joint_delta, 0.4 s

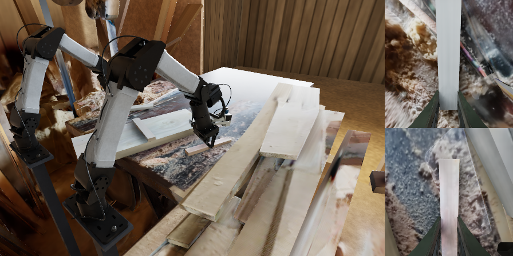R joints -3 122 84 -38 5 19, 451 -268 19, 26 -11 -96, -38 -92 0, 28. L joints 11 119 80 -36 9 48, 438 282 20, 29 -11 -95, -62 -78 -10, 30. Camera -148 -677 485, 68 56 -48, 63 -77 0

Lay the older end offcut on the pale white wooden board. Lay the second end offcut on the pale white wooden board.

R502475536443499493472 L511471547425509503470
